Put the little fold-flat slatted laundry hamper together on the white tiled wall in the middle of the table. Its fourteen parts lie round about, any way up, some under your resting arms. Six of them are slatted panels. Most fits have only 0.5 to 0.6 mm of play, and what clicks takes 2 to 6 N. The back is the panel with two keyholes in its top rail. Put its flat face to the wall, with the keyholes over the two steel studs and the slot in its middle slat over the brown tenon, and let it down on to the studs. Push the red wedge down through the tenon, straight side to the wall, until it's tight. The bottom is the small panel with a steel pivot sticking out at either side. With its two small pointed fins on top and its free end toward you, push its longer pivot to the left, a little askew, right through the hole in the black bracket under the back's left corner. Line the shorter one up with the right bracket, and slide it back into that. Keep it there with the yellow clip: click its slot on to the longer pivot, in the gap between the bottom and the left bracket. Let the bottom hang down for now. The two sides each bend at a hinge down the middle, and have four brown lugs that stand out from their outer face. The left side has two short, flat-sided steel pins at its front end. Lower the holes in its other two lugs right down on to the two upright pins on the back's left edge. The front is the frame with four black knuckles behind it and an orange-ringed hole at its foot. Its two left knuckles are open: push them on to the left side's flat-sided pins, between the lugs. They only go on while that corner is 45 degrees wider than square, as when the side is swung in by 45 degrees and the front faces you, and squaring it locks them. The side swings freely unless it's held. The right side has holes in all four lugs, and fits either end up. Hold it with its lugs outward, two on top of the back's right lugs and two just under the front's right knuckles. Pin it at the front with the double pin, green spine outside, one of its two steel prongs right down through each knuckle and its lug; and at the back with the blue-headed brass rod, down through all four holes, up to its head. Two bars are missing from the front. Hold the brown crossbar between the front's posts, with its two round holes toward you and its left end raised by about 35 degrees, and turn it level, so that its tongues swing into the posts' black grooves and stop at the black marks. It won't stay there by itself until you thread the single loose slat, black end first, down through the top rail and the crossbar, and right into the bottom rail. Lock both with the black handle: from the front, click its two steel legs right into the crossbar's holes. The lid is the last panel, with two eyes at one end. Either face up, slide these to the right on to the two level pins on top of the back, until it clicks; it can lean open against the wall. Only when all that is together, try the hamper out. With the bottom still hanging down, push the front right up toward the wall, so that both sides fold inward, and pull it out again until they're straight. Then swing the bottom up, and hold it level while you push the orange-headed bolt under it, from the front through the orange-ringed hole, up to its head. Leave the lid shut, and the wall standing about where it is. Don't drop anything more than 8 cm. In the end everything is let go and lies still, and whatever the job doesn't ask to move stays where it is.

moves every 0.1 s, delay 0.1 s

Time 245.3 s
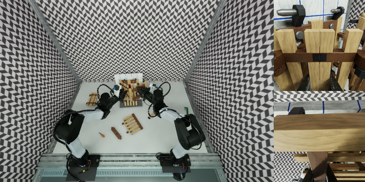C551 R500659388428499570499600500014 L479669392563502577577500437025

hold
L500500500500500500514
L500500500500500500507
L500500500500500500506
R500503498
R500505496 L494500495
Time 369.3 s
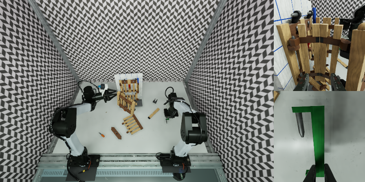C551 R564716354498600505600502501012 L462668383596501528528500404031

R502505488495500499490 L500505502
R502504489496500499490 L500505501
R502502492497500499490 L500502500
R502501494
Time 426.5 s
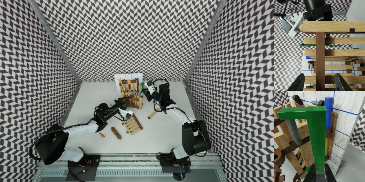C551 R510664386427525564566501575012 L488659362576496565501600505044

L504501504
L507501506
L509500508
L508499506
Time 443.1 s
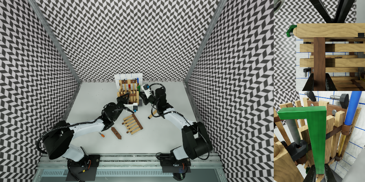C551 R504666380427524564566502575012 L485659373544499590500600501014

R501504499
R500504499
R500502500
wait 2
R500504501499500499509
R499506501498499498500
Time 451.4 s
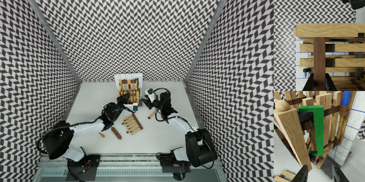C551 R511670374427526563566501576035 L485659373544499590500600501014

hold
R506499495 L503500500
R511498491 L506500500
R513497488 L507500500
R511503486 L508500501500499499490
R508513486494499499500 L507501501
R507519486492499499500 L506501502
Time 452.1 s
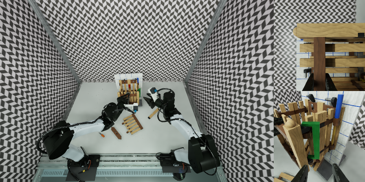C551 R515663372427521566567498575035 L486659373544499590500600501014

R507520487492499499500 L506502502
R507519487493499499500 L506502502
R507517487494499499500 L506502503
R505517488494498498500 L506502503
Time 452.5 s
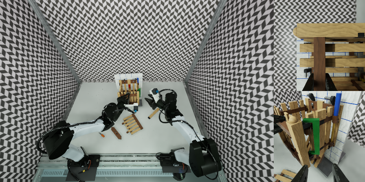C551 R518664370428522566567499574035 L486659373543499590500600501014

R503517491494498498500 L504501503
R501518493493499499500 L501501502
R500518494493499499500
R500517494494499499500
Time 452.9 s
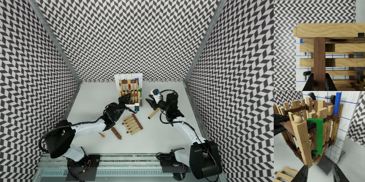C551 R519664369427522565566499575035 L488659373544499590500600501014

R500516494494499499500
R500515495495499499500
R500511497496500500500
R500505498
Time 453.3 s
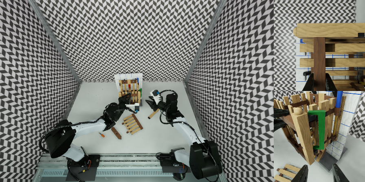C551 R519668368427526563566502575035 L488659373544499590500600501014

hold
hold
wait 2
L500500500500500500524
L500500500500500500524
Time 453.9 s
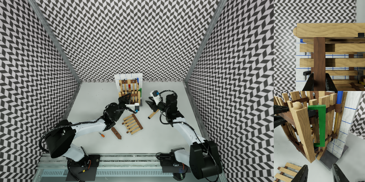C551 R519668368427527563566502575035 L488659373544499590501600501018

L500500500500500500520
L500507500498500503500
L500509494498500503500
L501509489498500503500
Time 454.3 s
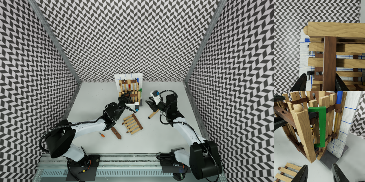C551 R519668367427526563566502575035 L488657373543496590503600503038

L501509483498500503500
L500509480498501503500
L497509481498500503500
L495507484498500503500
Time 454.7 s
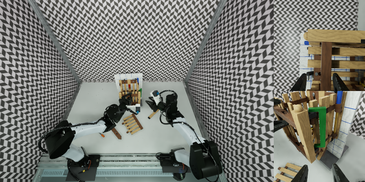C551 R519668367427526563566503575035 L489657369544497590503600502038

L496507488498500503500
L496509488498500503500
L497511488498500504500
L497512486498500504500
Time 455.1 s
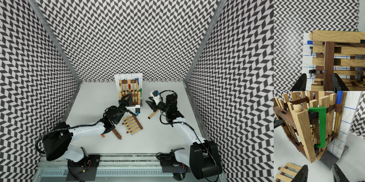C551 R519668367427526563566503575035 L489657367544496590504600503038

L497510486498500503500
L496508489498500503500
L495507493498500503500
L495508495498500503500
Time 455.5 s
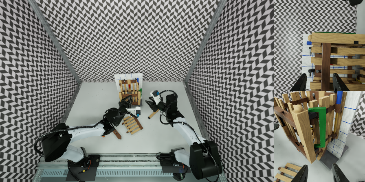C551 R519668368427526563566502575035 L490656364544496590504600503038

L496510495498500504500
L496511495498500504500
L496511495498500504500
L498509496498500504500
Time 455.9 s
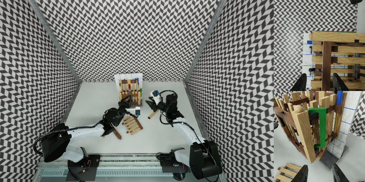C551 R519668368427526563566502575035 L489657364543497590503600502038

L499506497499501503500
L500505498
L500504499
L501502500
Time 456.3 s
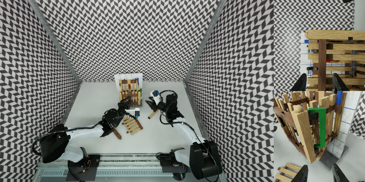C551 R519668368427526563566502575035 L488659363543499590501600501038

hold
hold
hold
L506509493490503507520
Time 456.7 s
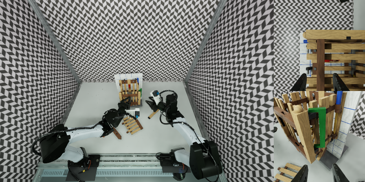C551 R519668368427526563566502575035 L488659363543499590500600501038

L511519485481507514520
L512519473474510517511
L511515466472511517500
L503526459469510521500
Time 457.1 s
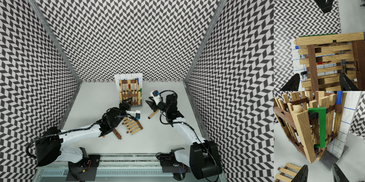C551 R519668368427526563566502575035 L491661357548520585487598485057

L496539454466509525500
L485554449464508530500
L475561445463506533500
L463563442463504537500
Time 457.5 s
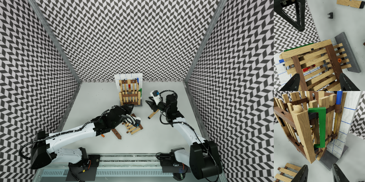C551 R519668368427526563566502575035 L490670344546555569461583460057

L455562440463502539500
L451561443464500541500
L448562445466499542500
L450561452470498541500
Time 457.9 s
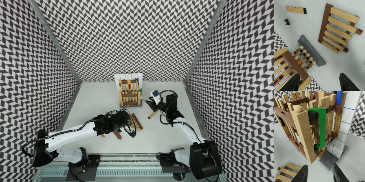C551 R519668368427526563566502575035 L480686329522586545436548440057

L454556459474498538500
L463551473480497530500
L470547483485497523500
L477540490489497515500
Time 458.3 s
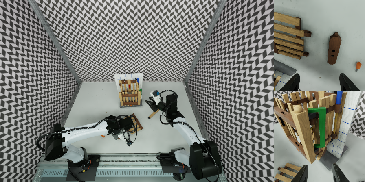C551 R519668368427526563566502575035 L470702320493596527426513434057

L481536493492498511500
L488523497494498507500
L492514498496498504500
L494508498496499503500
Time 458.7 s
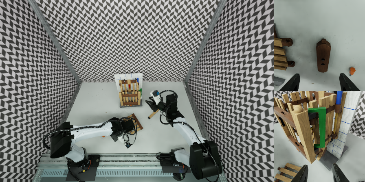C551 R519668368427526563566502575035 L467709319487596523427506432057

L493507497496499504500
L492507496496499504500
L492507496496499505500
L492506496496499505500
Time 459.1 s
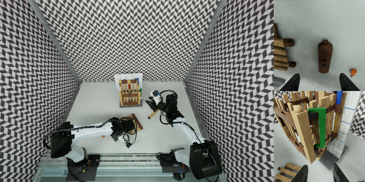C551 R519668368427526563566502575035 L467710319487597523427506432057

L493505496497499504500
L495502497498500503500
L497500498
L498500499
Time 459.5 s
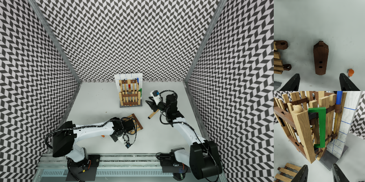C551 R519668368427526563566502575035 L465711318484597520427502432057

hold
hold
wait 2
L499510503
L498517504
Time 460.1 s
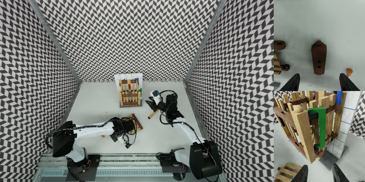C551 R519668368427526563566502575035 L465711318483597520427501432057

L497522505
L500520506
L504516507501500497500
L506512508502500496500
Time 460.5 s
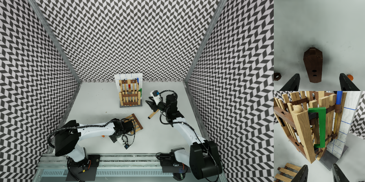C551 R519668368427526563566502575035 L462718319480596518427498431057

L505510507502500496500
L504509505502501497500
L504509505
L504509505
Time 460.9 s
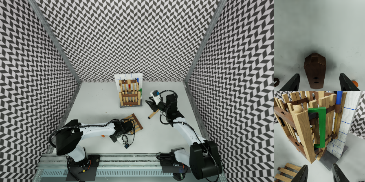C551 R519668368427526563566502575035 L462721320482597519427499431057

L503509505
L503506504
L503503504
L503501504
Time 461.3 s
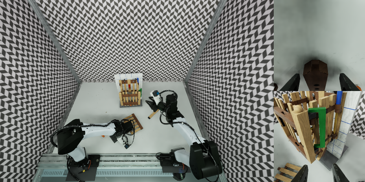C551 R519668368427526563566502575035 L462723320482597519427500432057

L503501503
L502501503
L502501502
L501501502
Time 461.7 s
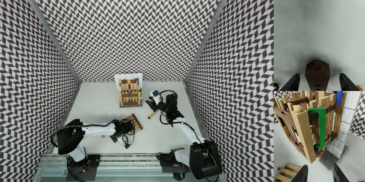C551 R519668368427526563566502575035 L463723320483597519427500432057

L501500502
hold
hold
hold
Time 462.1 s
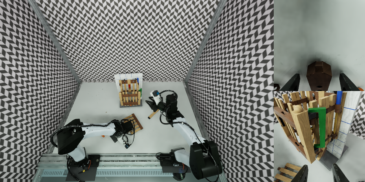C551 R519668368427526563566502575035 L463723321483597519427501432057

hold
L500499500500500500460
L500499500500500500460
L500499500500500500461
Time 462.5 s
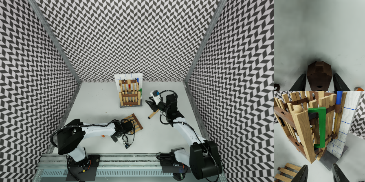C551 R519668368427526563566502575035 L463723321483597519427501432028

L500499500500500500473
L500499500500500500473
L500499500500500500473
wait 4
R513510511491508499517 L494487496498500503490
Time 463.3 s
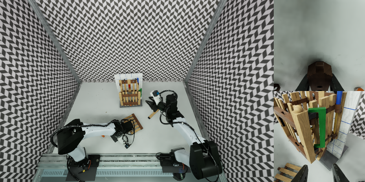C551 R519668368427526563566502575035 L463723321483597519427501432028

R526521522482517499517 L487475491496500506490
R541531535467527502509 L487457494499497505490
R550538545455535506500 L491443498503494503490
R547542540448537511500 L500427509515482492490
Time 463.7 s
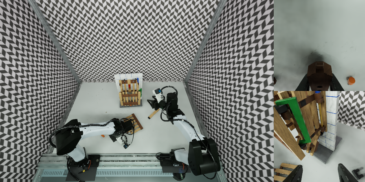C551 R528673377441540570580518558052 L461715320479596517428497431028

R541545530445537514500 L507418516525472484490
R531549515443537515500 L517426524533462472490
R526549506442536515500 L528438528537456463490
R521548494441537512500 L532456528535454457490
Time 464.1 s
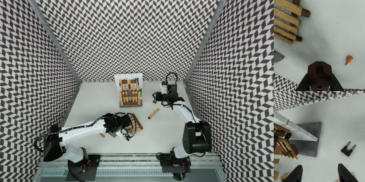C551 R539684389457567560588547510052 L464692325492592538453530417028

R519547486441537510500 L537465529533454453490
R517545475440536505500 L536469526529455448490
R517543466438535501500 L535469524527456445490
R519539460440530495500 L533467521524458441490
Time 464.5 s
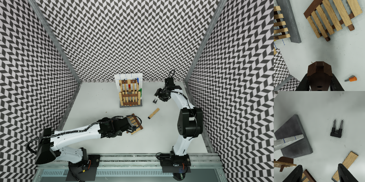C551 R543695390467589532578545456052 L473687330505579562505561421028

R521536456441526491500 L533464520523459437490
R524535460451516488500 L529464517520461435490
R525535467460508488500 L526462515518463432490
R519533473472503491500 L522461512515465430490
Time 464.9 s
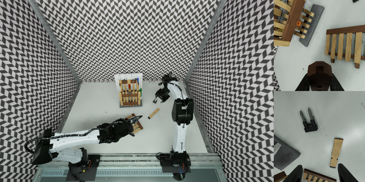C551 R548705386477597498569515429052 L480684334515561578560557444028

R512529480482500495500 L519460511513466429490
R507519483488500497500 L515459509511468427490
R504512486491499498500 L512460508510470426490
R504511486492500498500 L507463508508472426490
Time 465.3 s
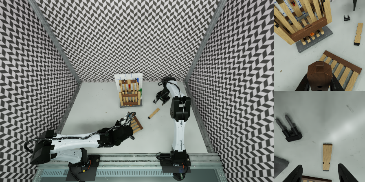C551 R550709385480597490569507428052 L484679336520543588595515471028

R504511486492500499500 L504463508506474425490
R503511487492500499500 L503463512504477425490
R503508488492500499500 L502465515503480425490
R503507489493500499500 L502469527502483431490
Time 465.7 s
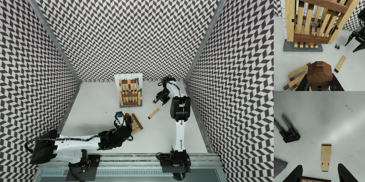C551 R550710384480597489569506428052 L486674338522526594589456491028

R503506491494500499500 L502475539501485438490
R502502495497500499500 L499484548502489456490
R501500497 L501489549502494472490
L501488541503497483490
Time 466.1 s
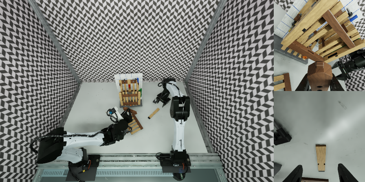C551 R551712381481597484569501428052 L483673353514519597565424505028

L502485533503498488490
L506482519504500490490
L508482509504501491490
L509484503504502492490
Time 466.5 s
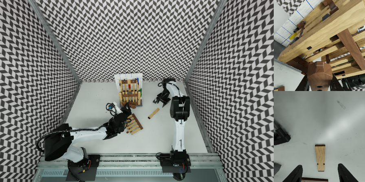C551 R551712381481597483569501428052 L481673361512519597562422508028

L508485502504502493490
L507485502504501493490
L507485502503501493490
L506487502503501494490
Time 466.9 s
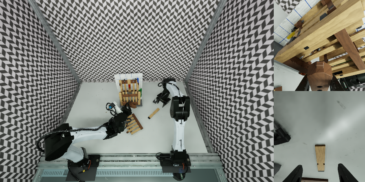C551 R551712381481597483569501428052 L482672361513518598560420506028

L504490501502501495490
L502496500501500497490
hold
hold
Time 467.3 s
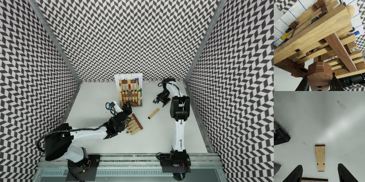C551 R551712381481597483569501428052 L483669362514515598557418504028

hold
hold
R497508500500499500500
R494516498
